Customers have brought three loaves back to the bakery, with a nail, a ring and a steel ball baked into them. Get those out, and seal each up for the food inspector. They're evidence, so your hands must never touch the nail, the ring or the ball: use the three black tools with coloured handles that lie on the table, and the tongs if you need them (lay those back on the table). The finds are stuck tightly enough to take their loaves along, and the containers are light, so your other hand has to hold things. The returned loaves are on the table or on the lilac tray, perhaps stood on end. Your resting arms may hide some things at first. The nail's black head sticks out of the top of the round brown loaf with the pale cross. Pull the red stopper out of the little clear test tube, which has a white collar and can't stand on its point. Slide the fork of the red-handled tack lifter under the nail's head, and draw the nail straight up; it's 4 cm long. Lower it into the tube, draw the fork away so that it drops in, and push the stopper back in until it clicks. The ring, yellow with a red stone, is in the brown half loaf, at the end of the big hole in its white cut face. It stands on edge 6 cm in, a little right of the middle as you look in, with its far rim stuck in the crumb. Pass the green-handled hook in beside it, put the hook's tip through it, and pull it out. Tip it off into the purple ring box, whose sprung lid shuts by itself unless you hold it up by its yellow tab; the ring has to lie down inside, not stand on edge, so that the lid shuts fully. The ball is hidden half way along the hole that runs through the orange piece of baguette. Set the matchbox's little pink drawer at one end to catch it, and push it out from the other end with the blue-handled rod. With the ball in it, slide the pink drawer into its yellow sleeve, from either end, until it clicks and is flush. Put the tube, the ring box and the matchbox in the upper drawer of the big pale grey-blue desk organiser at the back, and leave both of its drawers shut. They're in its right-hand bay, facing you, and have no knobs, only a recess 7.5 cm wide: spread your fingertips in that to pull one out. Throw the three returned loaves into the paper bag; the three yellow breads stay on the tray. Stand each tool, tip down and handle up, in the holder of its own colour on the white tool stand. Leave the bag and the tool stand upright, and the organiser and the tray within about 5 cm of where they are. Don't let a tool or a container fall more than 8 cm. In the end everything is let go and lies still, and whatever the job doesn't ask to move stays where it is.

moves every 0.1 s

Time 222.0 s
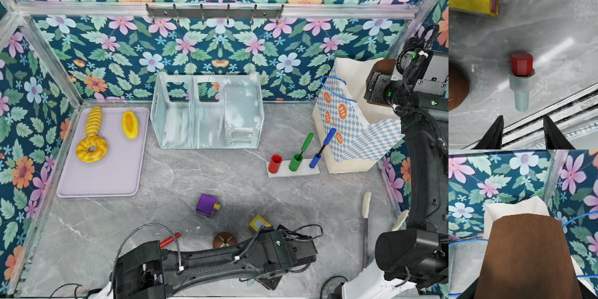C558 R602624385522553582597497476073 L521696279501600501582500443043

R515496543511497499490
R508491537513498499490
R502483528514499500490
R502478524515500500490
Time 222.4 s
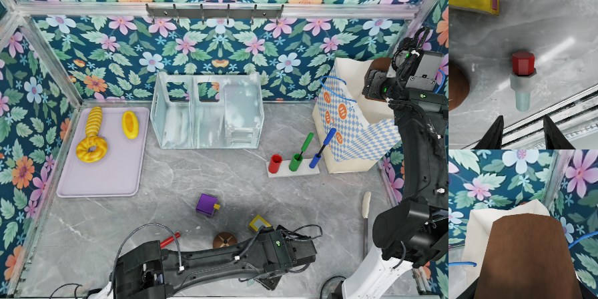C558 R607631395522552583597497476073 L521696279500600501582500443043

R500476517513499500490
R498475512512499500490
R496474507510499500490
R496474505510499500490
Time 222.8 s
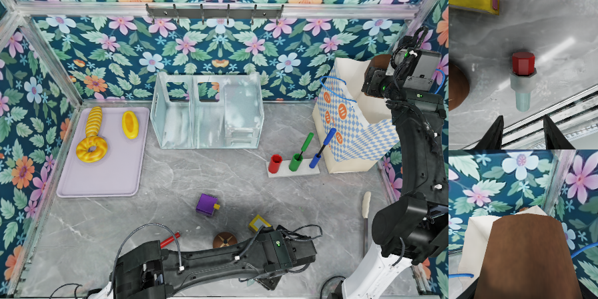C558 R607631398523549584597497476073 L521696279500600501582500443043

R496476504509499501490
R495477504508499501490
R495479503507499501490
R496482501506499500490
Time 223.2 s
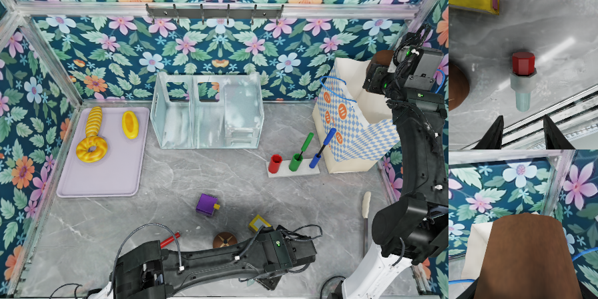C558 R608629399523546586597498475073 L521696279500600501582500443043

R498488500504499500490
R498493499
R498496498
R498496497
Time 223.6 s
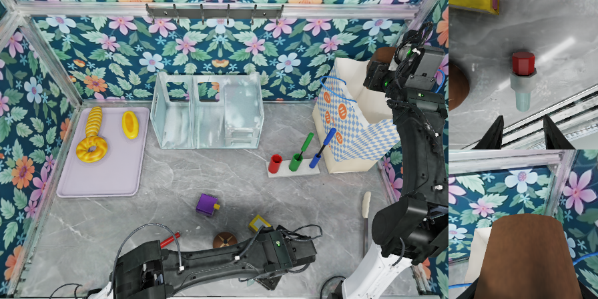C558 R607627399522543588597499476073 L521696279500600500582500443043

R499496497
R500496497
R500496497
R499496497
R499497498
R499497498
R500499498
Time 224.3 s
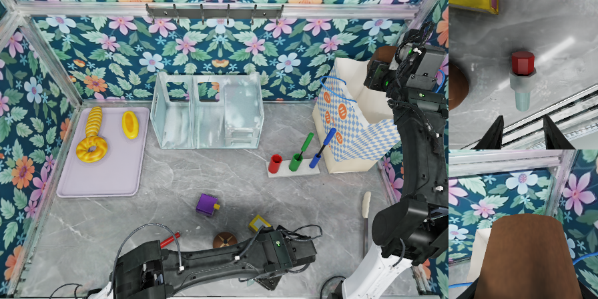C558 R607625399522542588597499476073 L521696279500600500582500443043

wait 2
R500503500
R500503500
R501503500
R501503500
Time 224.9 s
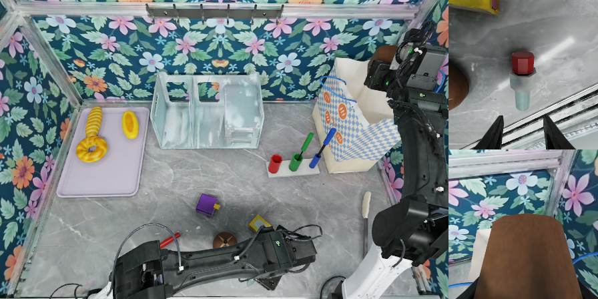C558 R607625399522542588597499476073 L521696279500600500582500443043

R500503500499500500520 L499509499
R500503500499500500520 L498518498
R500503500499500500514 L498525497500501500500
R500503500 L502526498
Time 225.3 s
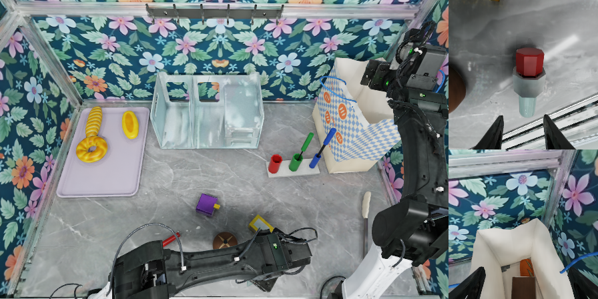C558 R607625399522542588597499476092 L519700278498600500582501443043

R498500490 L506523499
R496498483 L507521500
R495497478 L506520500
R496498484 L505517499
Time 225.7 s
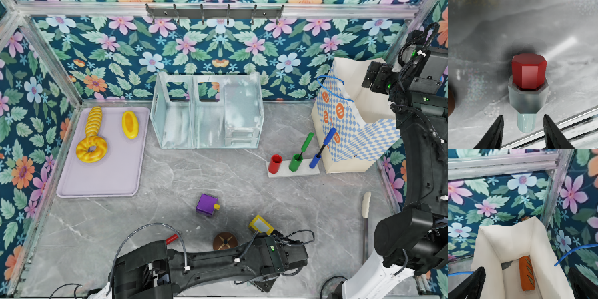C558 R606622394522541588597499476092 L519705278501600500582499443043

R497502488 L504514499
R498509492 L503512499
R498513493497500501500 L501512499
R498510494497500501500 L500512498
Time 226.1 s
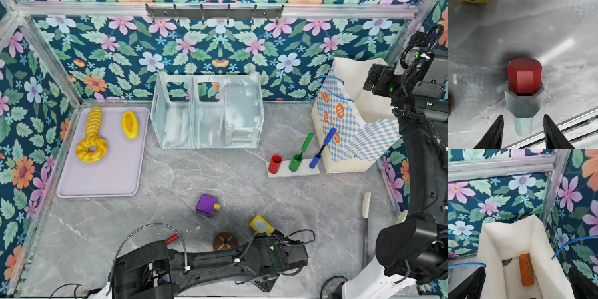C558 R605621390522541588597499476092 L520705278503600501582498443043

R498507493 L499512499500501503500
R498506492 L499510499
R498508491 L499506500
R498509494
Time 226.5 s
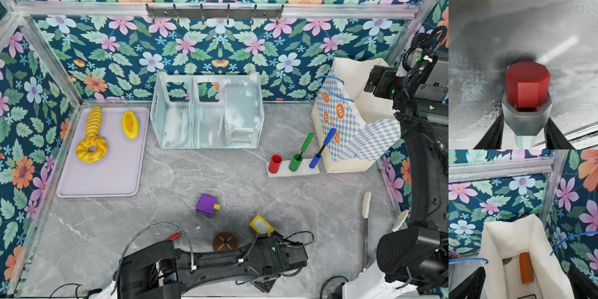C558 R604619387522540589597499476092 L520709278500600500582500443043

R499511498497500501500 L501498501
R500513500497500501500
R501515501496500501500
R500515501496500501500
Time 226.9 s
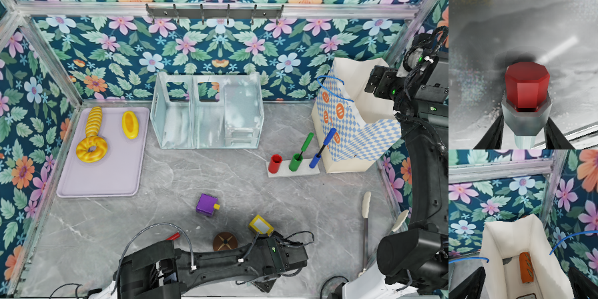C558 R604619387522540589597499476092 L520709278500600500582500443043

R500513501497500501500
R500513501497500501500 L501498501
R501510501 L501498501
R500505501 L501498501
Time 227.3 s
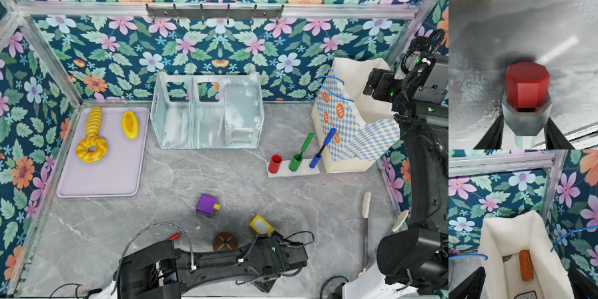C558 R604621386522542588597499476092 L520709278500600500582500443043

R500503501 L502498500
R500503501 L502498500
R500503501 L502499500
R500503501
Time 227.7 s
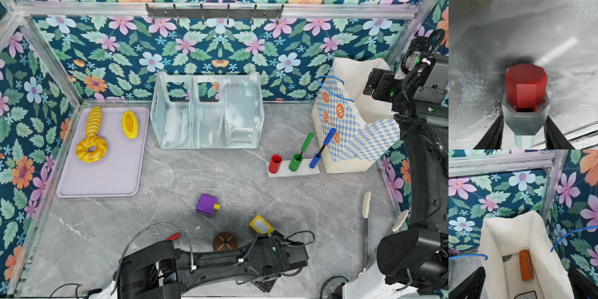C558 R604621386522542588597499476092 L520708278500600501582500443043

R500503501
R501502501
R500502501
R500502501
R500502501
R501502501
R500502501
R500502501
R500502501
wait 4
R487502493501499500460 L500500500500500500467
R474502486502498500460 L500500500500500500467
R463497478504497500472 L500500500500500500482
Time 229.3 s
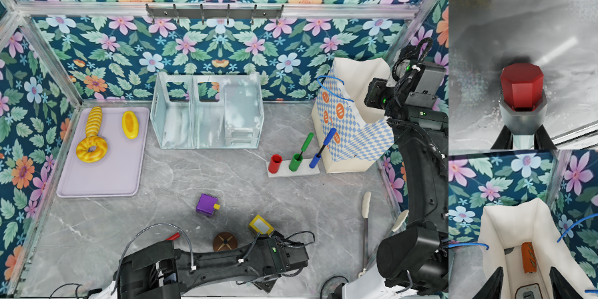C558 R600630385519548585598500478051 L520708278500600501582500443021

R470477481509498499492 L500500500500499500490
R473462480514499498500 L496491502500500500490
R474464479514500497500 L492481503500501500490
R469474476512500498500 L490473505
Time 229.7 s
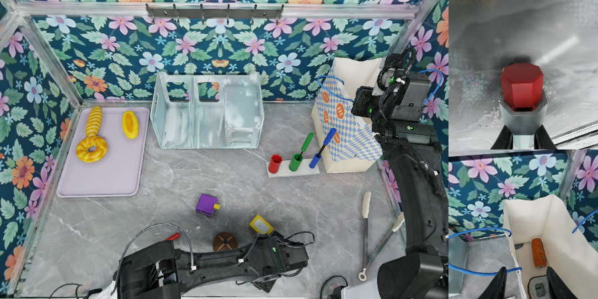C558 R589628379515544588599500483045 L519708278499600500581501442021

R475477482510500498500 L491473505
R477476482511500499500 L485467508500502498490
R476476481511501499500 L478466513500503498490
R470479476511501499500 L469464516500503499490
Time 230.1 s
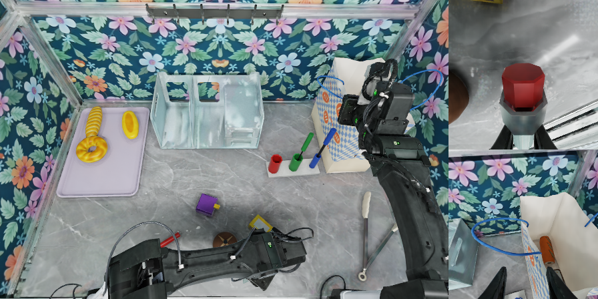C558 R578628373512542590599500487045 L516701280501600501580500440021

R476477481510500499500 L472474511
R480477483511501499500 L468478510499504501490
R481481484511502500500 L463481511499506501490
R475487482510502500500 L456479514499506502490
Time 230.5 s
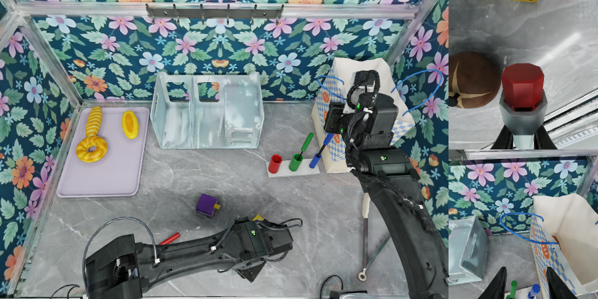C558 R569628368509538592600500490045 L508695284500600501578501437021

R478485485509501500500 L463479513499505501490
R482486489510502500500 L465477512499506500490
R484492491511503500500 L463479511499507500490
R479500491510502501500 L456479512499507501490
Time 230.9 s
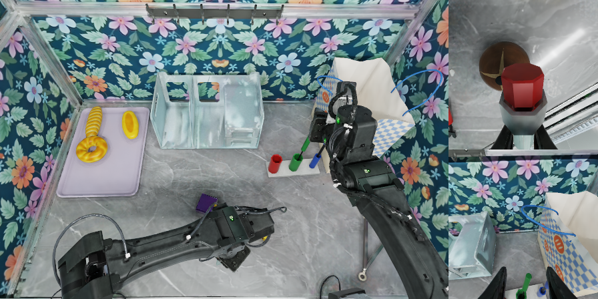C558 R560631364507536593600499493045 L498688289500600501575501434021

R484496493510502501500 L463482511499506501490
R486496498511503501500 L463484510499507501490
R485499501512503502500 L461488510498508501490
R480507503511502502500 L454490513498508502490
